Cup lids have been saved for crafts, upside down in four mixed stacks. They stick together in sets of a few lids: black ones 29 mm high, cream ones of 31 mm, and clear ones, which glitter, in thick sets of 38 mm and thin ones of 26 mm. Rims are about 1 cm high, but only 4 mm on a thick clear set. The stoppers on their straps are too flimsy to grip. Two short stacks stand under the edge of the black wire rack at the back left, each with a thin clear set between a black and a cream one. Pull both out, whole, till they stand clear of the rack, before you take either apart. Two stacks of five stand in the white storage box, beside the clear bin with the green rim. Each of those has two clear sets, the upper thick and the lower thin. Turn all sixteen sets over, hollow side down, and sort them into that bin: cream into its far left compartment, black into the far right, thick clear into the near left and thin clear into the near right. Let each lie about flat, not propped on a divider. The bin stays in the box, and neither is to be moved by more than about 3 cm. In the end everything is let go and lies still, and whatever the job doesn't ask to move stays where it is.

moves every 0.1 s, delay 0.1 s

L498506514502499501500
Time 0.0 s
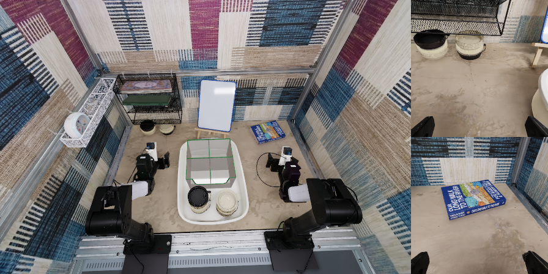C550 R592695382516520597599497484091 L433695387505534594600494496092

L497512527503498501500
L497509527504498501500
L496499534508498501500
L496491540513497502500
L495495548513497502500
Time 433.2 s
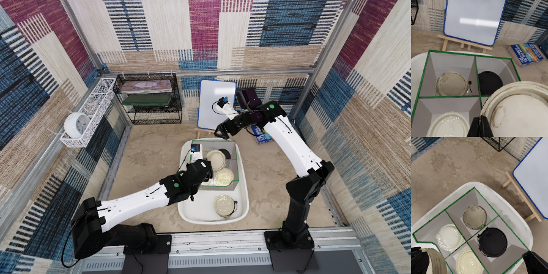C550 R516642380442572539565512575091 L496668360526541588595471486003

R491492504496502511500 L499443540527501468498
R489493506496502511500 L500445541528501469498
R488493507497502511500 L498446540529501470498
R487498507497501510500 L496445540530501470498
R485502508497501509500 L495441540531501470498
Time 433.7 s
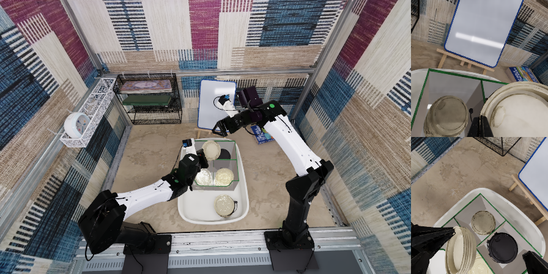C550 R514640382436567537566523571091 L491674376527526593589456486003

R485506508497501508500 L493439539532501470498
R488505506498501506500 L497435526530502474498
R488506505499500505500 L497434520529502475498
R488505505500499504500 L497433517528502476498
R488505505500499503500 L494437519527501478498
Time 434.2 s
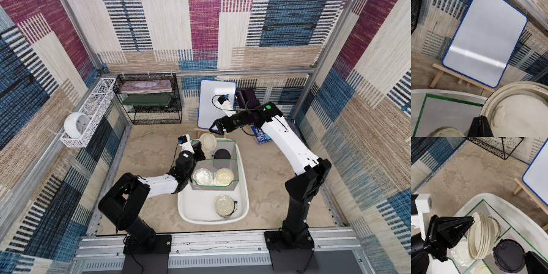C550 R511642384433565537567529569091 L489677390528510596581445482003

R488505504 L493440518526501479498
R489505503 L496435514526501480498
R490503501 L498433510525501482498
R489504501 L498436504522501484498
R488505501 L499438501520501486498
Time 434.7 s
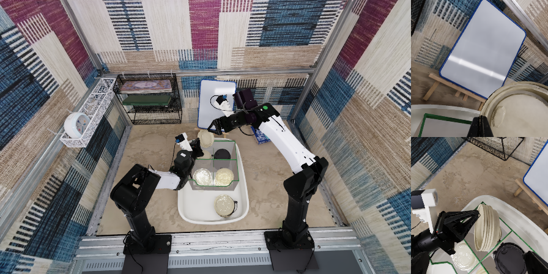C550 R510644386433564537567530568091 L487678396527502596578440480003

R487508502 L499438499519501487498
R487510503 L499439499519501487498
R488510504 L499439499519501488498
R490507503 L499439499519501488498
R492505502 L498443499518501488498
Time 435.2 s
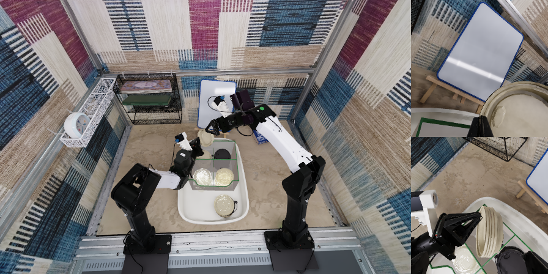C550 R507646387432564537566531569091 L487675397527498596576439477003

R494503501 L498451497516501490498
R495502500 L497461496513501492498
R495503500 L498470496510500494498
R496503500 L498480497507500496498
R497502500 L499490498504500498498
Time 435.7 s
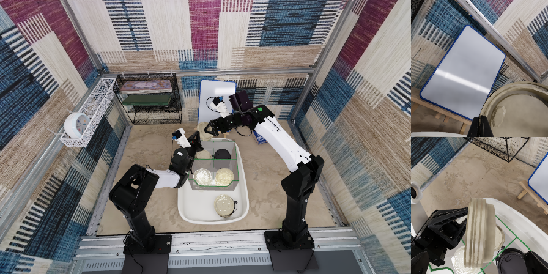C550 R506647387432563536565531569091 L487664397527484595570436469003

L499497499
hold
L500503500
L500503500
L500503500
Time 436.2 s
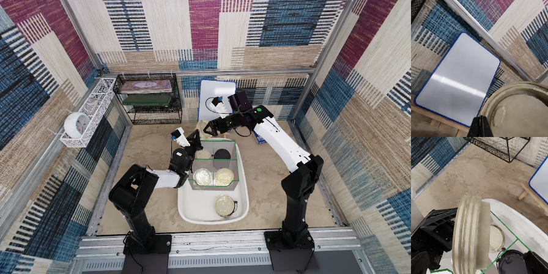C550 R505647387432563537565530569091 L487662397527481594569436467003

L500503500
L500503500
L500503500
L500503500
L500503500
R499501501 L500504500
R496503502 L500503500
R494505503 L500503500
R493507504 L500502500
R494506504
R497504504
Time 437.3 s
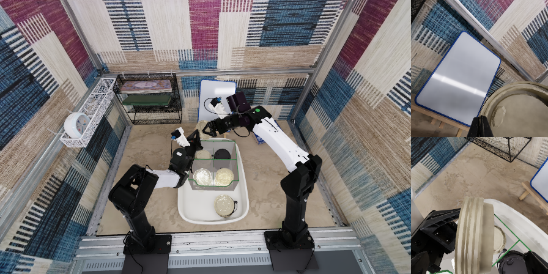C550 R504648387432563536565530569091 L487662397527482595570436468003

R498502503
R499502503
R499502503
R499502502
R499502502
hold
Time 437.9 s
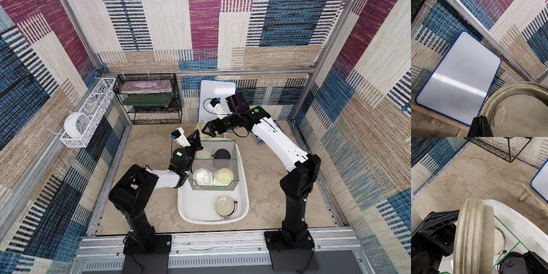C550 R503648388432563537565530569091 L487662397527482595570436468003

hold
hold
hold
hold
R500499500501500500460
R500499500501500500460
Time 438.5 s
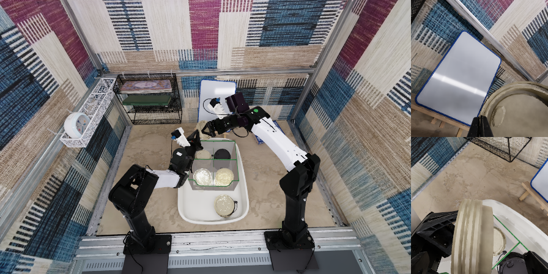C550 R503649388432563537565530569083 L487663397527482595570436468003

R500499500500500500460
R501500499500500500462
R501500499500500500471
R501500500500500500485
R501499500500499500486
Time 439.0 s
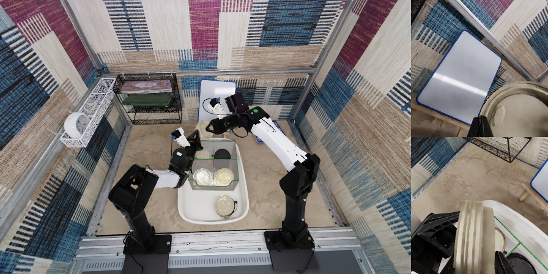C550 R503649388432563537566531569030 L487663397527482595570436468003

R501499500501499500486
hold
L500499500500500499519
L500499500500500499519
R500499498 L500500500500500499514
R500498498
R500498498
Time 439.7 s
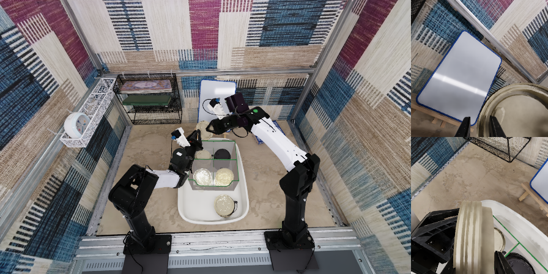C550 R503649388432564537566530569029 L487663397527482595570436468020

R500496499
R501497501 L496499493
R503498502 L492499485
R506500506 L487498475
R509501510 L484495469
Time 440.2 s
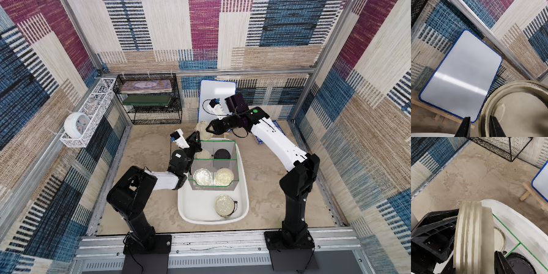C550 R503649388432563536565530570029 L485664394527483595570436469020

R508502509 L488482470505501498505
R505502506 L493470474507501496505
R501502503 L498463477509502495500
R502503503504498494490 L505468473506504498500
R505504503508497488490 L508477470501505502500
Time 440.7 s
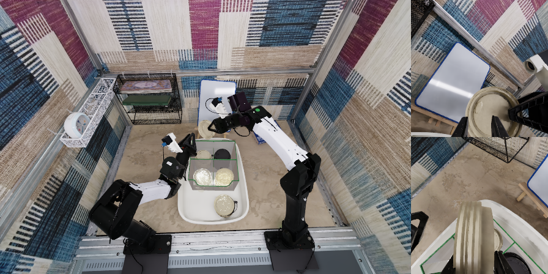C550 R505649389431563537565530570029 L481653383528474592566435462025

R504505502513496483490 L516496469493506509500
R503508501515496479490 L523513470486506516500
R499512497516496476490 L527532474480505522500
R497512496516496475490 L529545477476504526500
R498514498516497474490 L527548479476503527500
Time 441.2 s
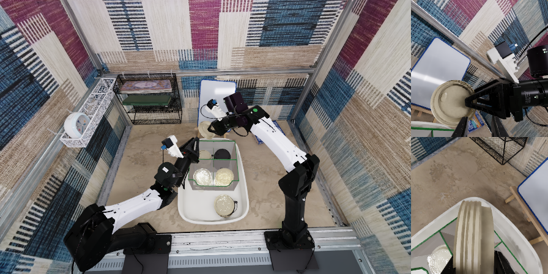C550 R505650388440568542562506578029 L488645368540479589564437456025

R499513499517498474490 L525545479477502527500
R499514500516499473490 L521543477478501527500
R499515500516499473490 L518542476479501527500
R499516500515499472490 L515542474480500527500
R500516500515499472490 L513542473480499527500
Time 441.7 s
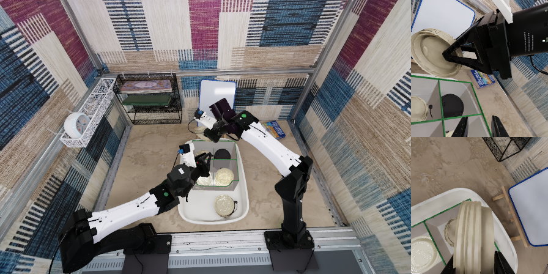C550 R500654384455572552552474581029 L500657356549513586577447464025

R500515500514499472490 L511542472481499527500
R500514499514499471490 L510544473481498527500
R501514499514499471490 L506547472481497528500
R502515499514499471490 L505546471482497528500
R503517499513499470490 L502545471483497528500
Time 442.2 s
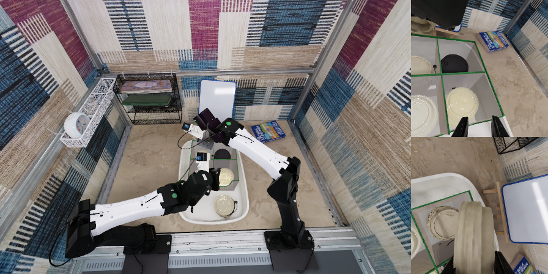C550 R495660380474574562532446578029 L509669342545547576588463470025

R502518500513499470490 L499545472484496528500
R503522501514499471490 L495546473484496528500
R505524501514499473490 L492545475485496527500
R508519503511500479490 L489533484490496521500
R507508506509502487490 L485530487491496518500
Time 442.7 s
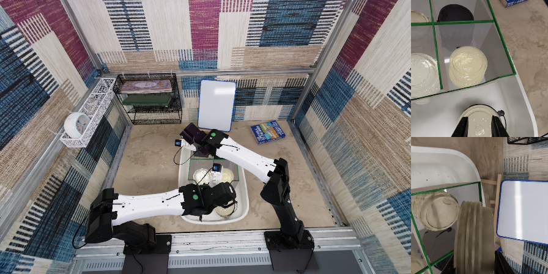C550 R494670378492571570506431572029 L512683331529571564595484475025

R505499508507503493490 L484526489491496516500
R504499507505503495490 L487525489491497515500
R504501505504503496490 L488524489492498515500
R503501504503503496490 L490518491494499512500
R503502504503503497490 L492514492495499510500
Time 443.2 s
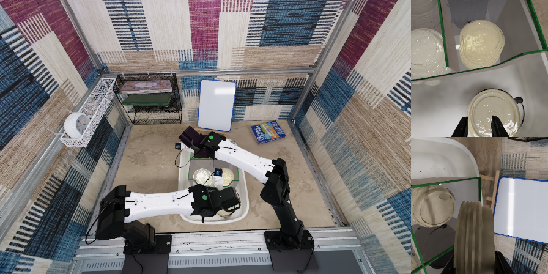C550 R495670379494569572504428569029 L509689328518579558598492479025

R502502503502502497490 L494512493495500508500
R502500501 L495513493495500508500
L494514493495501509500
R500498500 L494514493495501509500
L494513493495501509500
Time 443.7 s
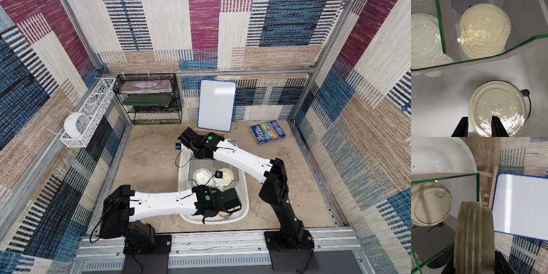C550 R496670380498567574503426567029 L508693326515583553598495479025

L495511494496500508500
L495508496497500507500
R501502499 L495506498499500507500
R501502499 L495505498499500506500
L494504499500500506500
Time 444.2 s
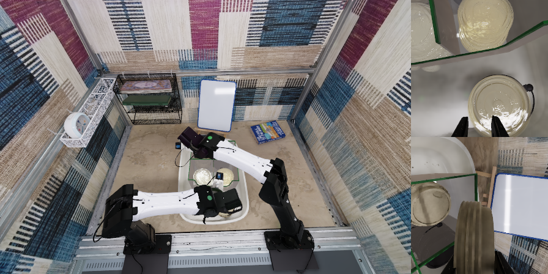C550 R495670380497567574503426567029 L508694324514585550598496479025

L494505499500500506500
L495504499500500505500
L496502500500500504500
L498500501
L499499501
